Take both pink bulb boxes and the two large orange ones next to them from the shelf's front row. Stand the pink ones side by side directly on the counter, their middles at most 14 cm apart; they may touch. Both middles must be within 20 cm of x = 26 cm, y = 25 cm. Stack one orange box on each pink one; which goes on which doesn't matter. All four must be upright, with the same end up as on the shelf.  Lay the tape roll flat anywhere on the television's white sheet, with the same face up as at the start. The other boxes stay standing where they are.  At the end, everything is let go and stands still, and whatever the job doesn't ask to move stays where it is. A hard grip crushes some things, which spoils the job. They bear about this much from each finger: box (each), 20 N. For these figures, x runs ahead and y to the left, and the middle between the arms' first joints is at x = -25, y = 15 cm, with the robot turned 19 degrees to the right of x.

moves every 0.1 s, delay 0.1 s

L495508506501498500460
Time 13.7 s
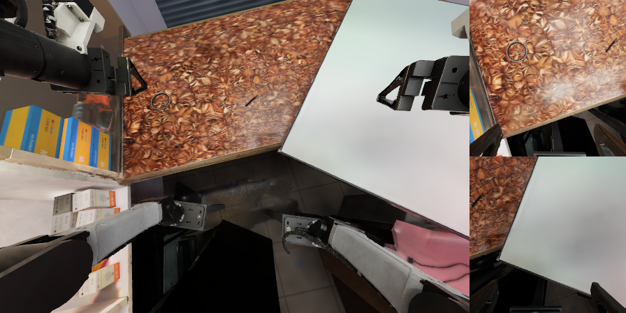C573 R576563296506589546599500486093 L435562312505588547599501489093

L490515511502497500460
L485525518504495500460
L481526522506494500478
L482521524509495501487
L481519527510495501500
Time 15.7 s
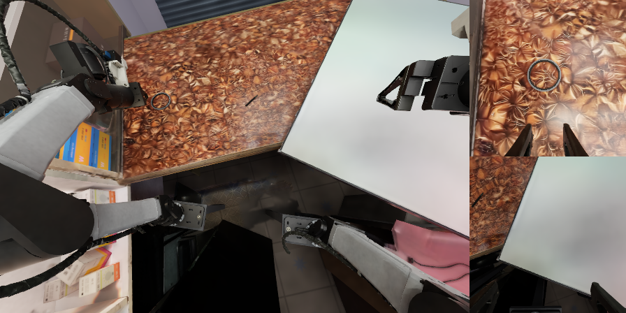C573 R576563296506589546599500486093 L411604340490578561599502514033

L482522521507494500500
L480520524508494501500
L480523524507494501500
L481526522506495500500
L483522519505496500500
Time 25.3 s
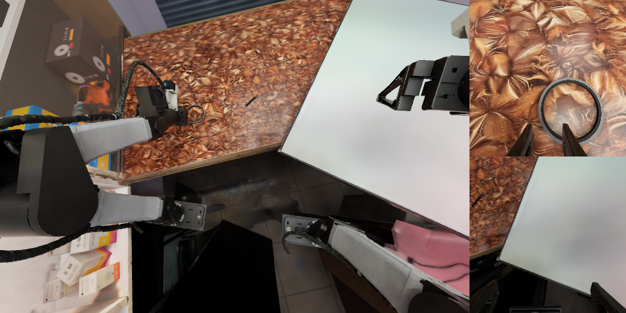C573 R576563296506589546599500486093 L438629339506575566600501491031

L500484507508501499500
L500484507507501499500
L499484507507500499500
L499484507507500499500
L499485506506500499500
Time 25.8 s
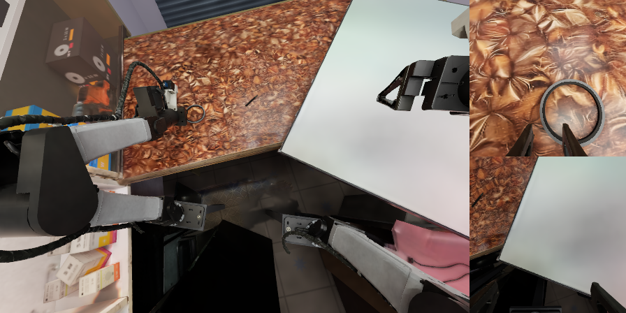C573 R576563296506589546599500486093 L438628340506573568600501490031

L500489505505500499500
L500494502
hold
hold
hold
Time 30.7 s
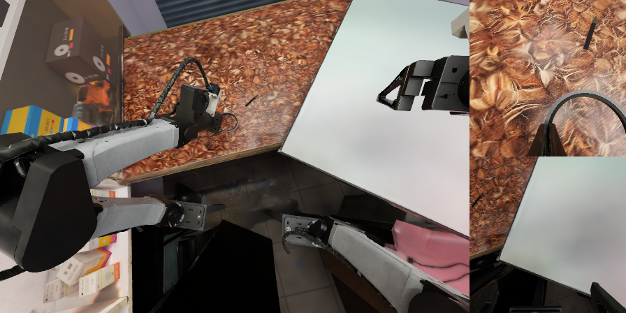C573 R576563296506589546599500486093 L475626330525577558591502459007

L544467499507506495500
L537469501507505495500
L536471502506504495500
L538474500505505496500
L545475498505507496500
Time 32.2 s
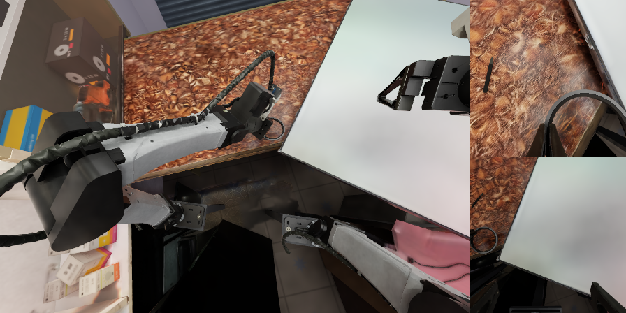C573 R576563296506589546599500486093 L519619320543576548572502431007

L542483496503506494500
L551482494503508494500
L543482495503507494500
L541482495503507494500
L542483494502507495500
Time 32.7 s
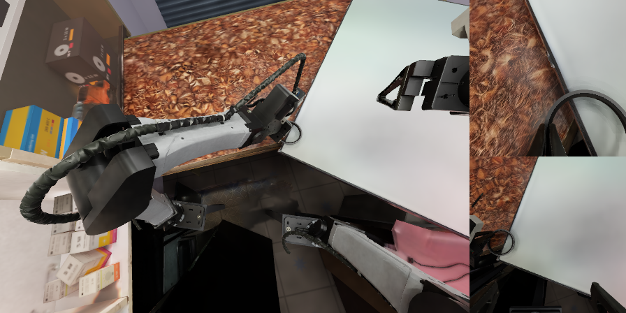C573 R576563296506589546599500486093 L533619317548576544565502424007

L546483493502508495500
L547486492502509495500
L540489492502508495500
L534491494502507495500
L526490496502505495500
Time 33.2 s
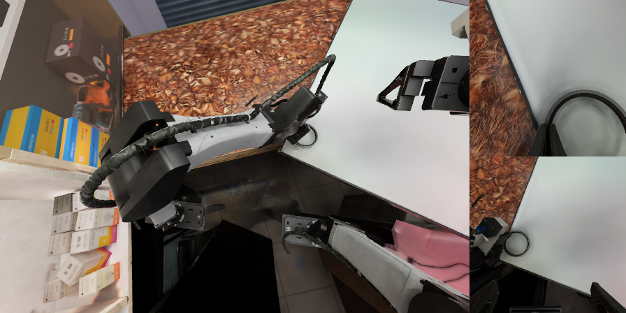C573 R576563296506589546599500486093 L547620314552576539558502419007

L522491497502504495500
L520491499502504494500
L520491499502503494500
L520491500502503493500
L520490500503503493500
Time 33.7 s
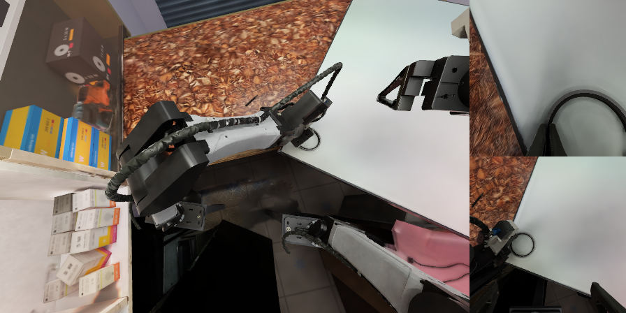C573 R576563296506589546599500486093 L551623313552577537555502417007

L517492499502503494500
L515494499502502494500
L513497499502502495500
L512496499502502495500
L510496498501502496500
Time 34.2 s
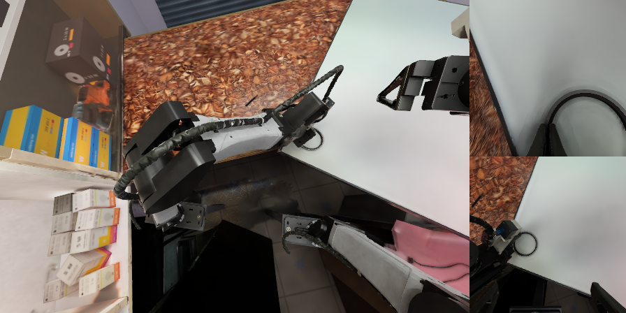C573 R576563296506589546599500486093 L553624313555575537555502416007

L508495498501502497500
L508495497501502497500
L508495497501502497500
L508495498501502497500
L507495498501501497500
L506495498
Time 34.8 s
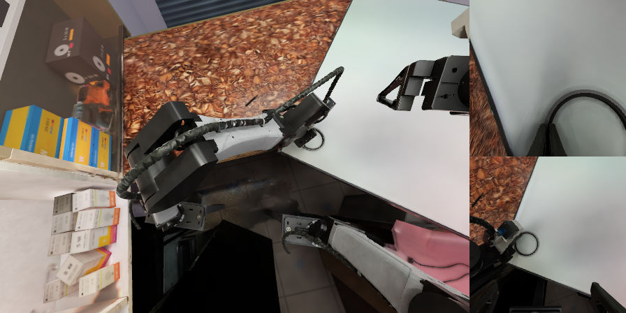C573 R576563296506589546599500486093 L554624313556574537554502416007

L504495499
L503495501
L502496502
L501496503
L500497502
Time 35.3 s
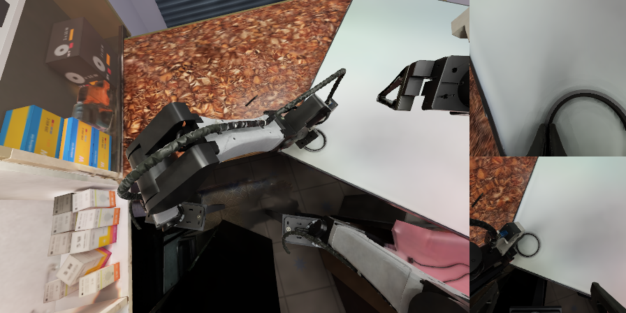C573 R576563296506589546599500486093 L555624312557573537553501415007

L500498502
L500498502
L499499501
hold
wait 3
L499499501499500500524
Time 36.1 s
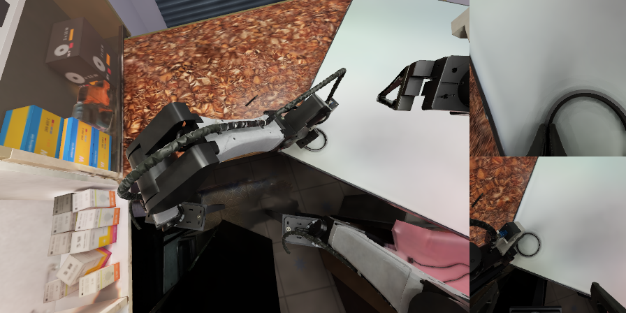C573 R576563296506589546599500486093 L556623312558573537553501415007

L499499501500500500524
L500499500500500500514
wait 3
L498487500
L495476500
L482463499498499500500
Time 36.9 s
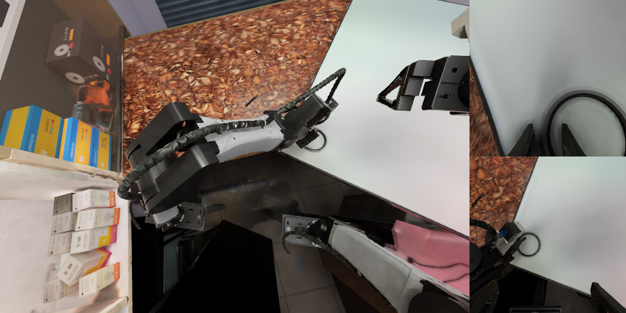C573 R576563296506589546599500486093 L556623312558573537553501415030

L471449499498499498500
L461449500498498496540
L454463499497497497540
L451483494495498500529
L463498492495499502509
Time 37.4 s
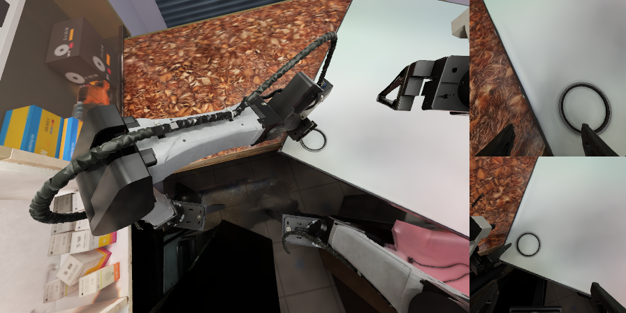C573 R576563296506589546599500486093 L544607313559571538556498417071

L463499492495499502505
L461495493496499500500
L454491494496498499500
L463489495497499499500
L465490494497499499500
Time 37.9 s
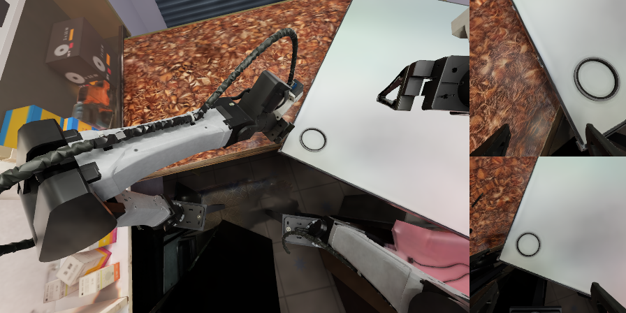C573 R576563296506589546599500486093 L529608312557573537560494420077

L463495492496500500500
L454499490495499501500
L462498492497500501500
L464497491497500500500
L463498489497500500500
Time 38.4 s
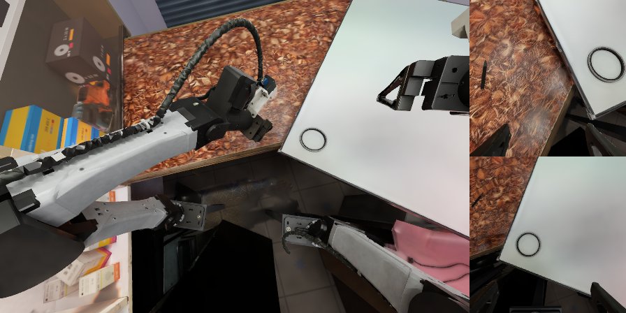C573 R576563296506589546599500486093 L513604312557573538564489424077

L456500488496499500500
L464500489
L465500488498499500500
L464502486498499501500
L456503485497498501500
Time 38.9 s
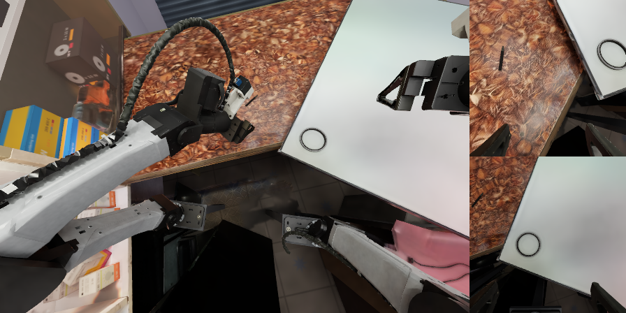C573 R576563296506589546599500486093 L499603310556573539568486428077

L465501488
L466502486497499501500
L465504483497499501500
L458505481497497501500
L467504483498499501500
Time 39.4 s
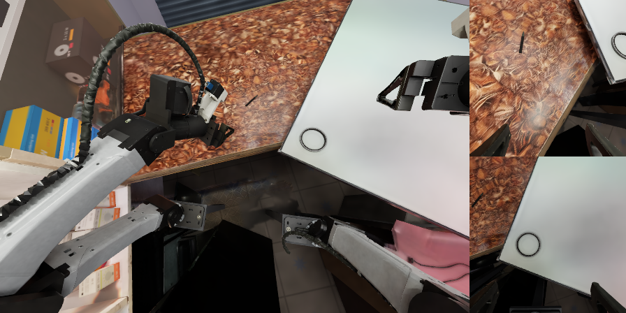C573 R576563296506589546599500486093 L483602308553573543574485435077

L469504481497499502500
L467506480497499502500
L460507478497497503500
L469506480497498502500
L471506478497499502500
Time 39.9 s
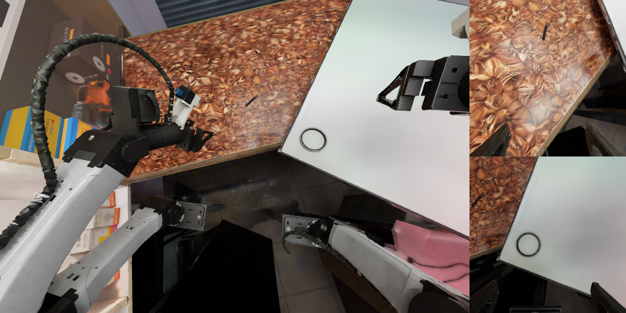C573 R576563296506589546599500486093 L467601305547573549581487443077

L469507476496498503500
L463507474496496503500
L473506476497499503500
L475507474496499503500
L474508473496499503500
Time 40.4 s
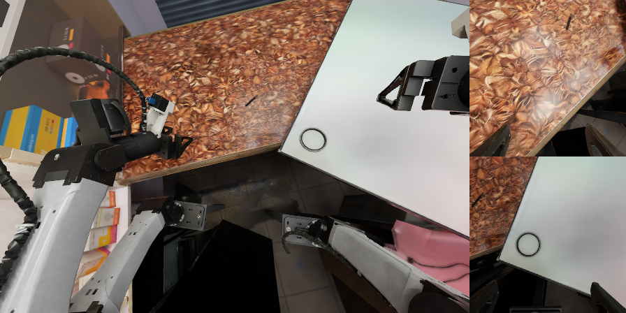C573 R576563296506589546599500486093 L452601300538575554587490452077

L468507471496496504500
L468506470496496504500
L470505469496497504500
L476503471497498504500
L477500472497499504500
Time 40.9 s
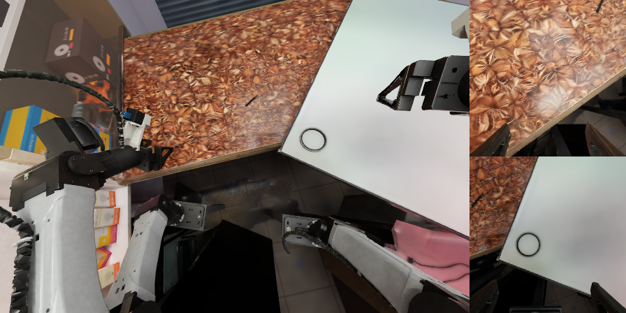C573 R576563296506589546599500486093 L434603292524579556594495467077

L477497473498499505500
L479496476499499504500
L480497476498499504500
L480499475497499503500
L479498476497499502500
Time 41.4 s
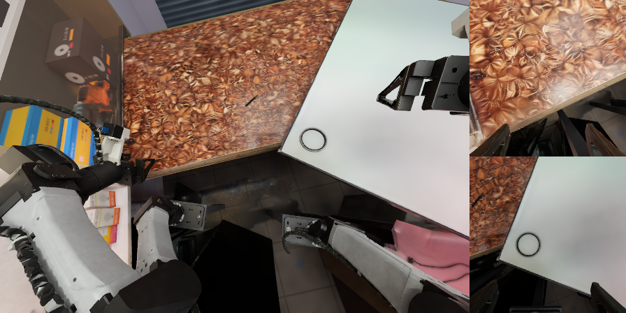C573 R576563296506589546599500486093 L420603282509583556598502480077

L478498475497499502500
L479498475497500501500
L477499474497500501500
L486498481498502500500
L487499479497502500500
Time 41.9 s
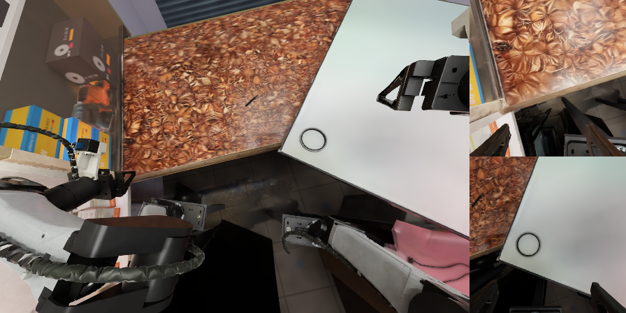C573 R576563296506589546599500486093 L406604272500585552600505492077

L485500475496501499500
L480500470496498499500
L486500477496500499500
L489501476497500498500
L487500473497500498500
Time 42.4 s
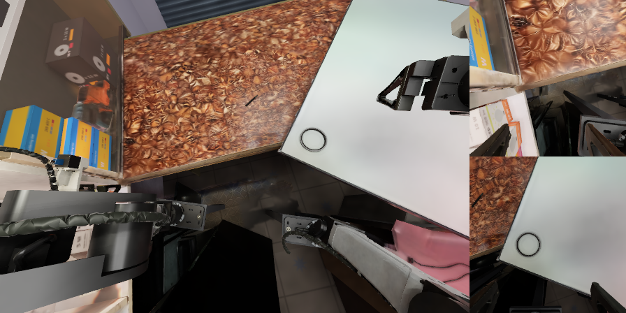C573 R576563296506589546599500486093 L396606262496588548600506497077

L482501466497498497500
L489501474498500497500
L491502475499500497500
L490502473499499497500
L485503467499498496500
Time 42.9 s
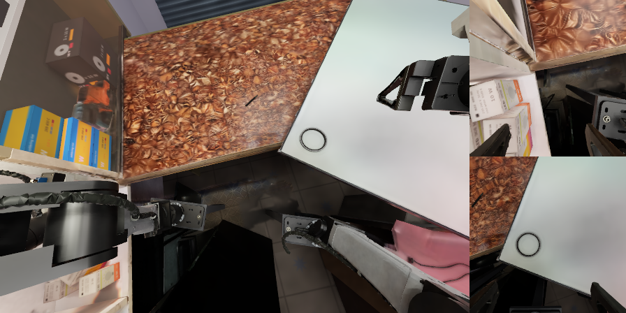C573 R576563296506589546599500486093 L387607250494590544600505504077

L489502475499499496500
L489502475499499497500
L488502473500499497500
L486503470500497496500
L486505472501497496500
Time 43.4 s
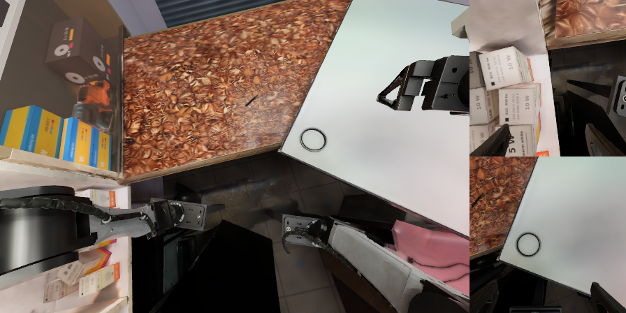C573 R576563296506589546599500486093 L379609236492591541599504511077

L489504478501498496500
L491502482501499496500
L496501489501500496500
L498501493502500496500
L500502495502500496500
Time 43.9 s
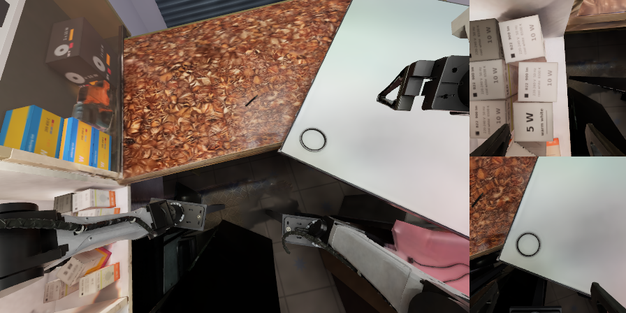C573 R576563296506589546599500486093 L372611227491592539599503515077

L499502495502500496500
L499502496502500496500
L500501497503500496500
L500501498503500496500
L500502498503500496500
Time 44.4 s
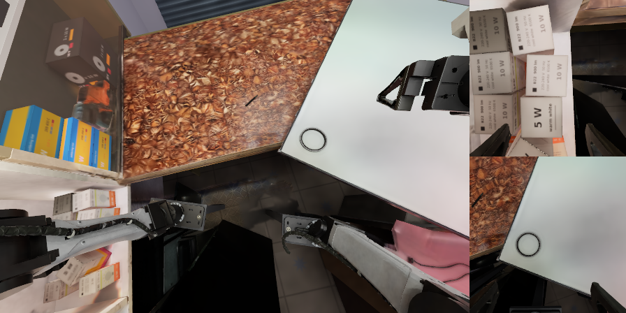C573 R576563296506589546599500486093 L369613224491592539599503516077

L501502500503500496500
L503501501503500496500
L505500502503500496500
L506499503503500496500
L507499503503500496500
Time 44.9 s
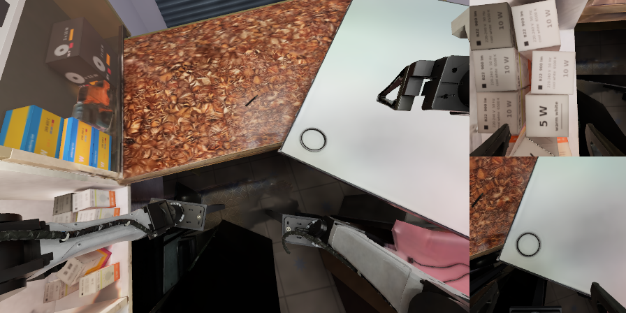C573 R576563296506589546599500486093 L367614223491592539599503517077

L507499503503501496500
L507499503503501496500
L507499504502501497500
L506499504
L504499503
L503499502
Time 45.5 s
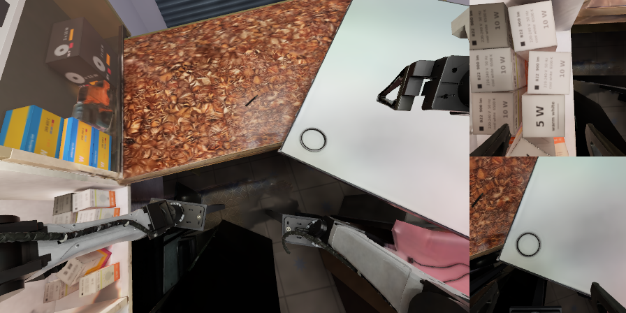C573 R576563296506589546599500486093 L368614223493591540599500517077

L502499502
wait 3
L500506497
L499512493500499500500
L498516490
L496519488
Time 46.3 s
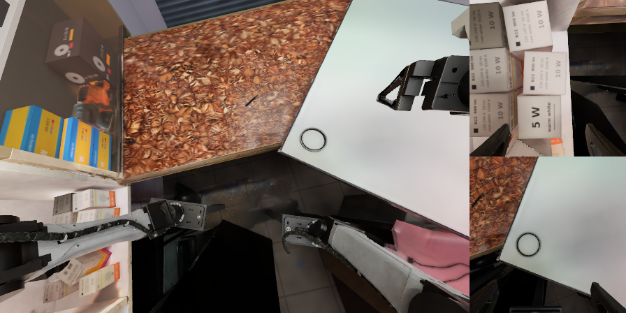C573 R576563296506589546599500486093 L369614223494591541599499516077

L496520489
L496516492
L496514493
L496513494
L497515494
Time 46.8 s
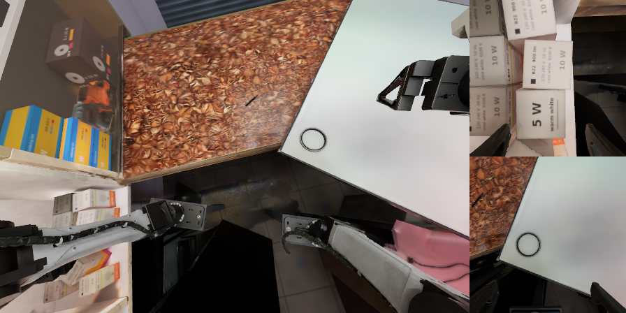C573 R576563296506589546599500486093 L369618221494591541599499517077

L497514494
L497514495
L497514495
L498513496
L498511496
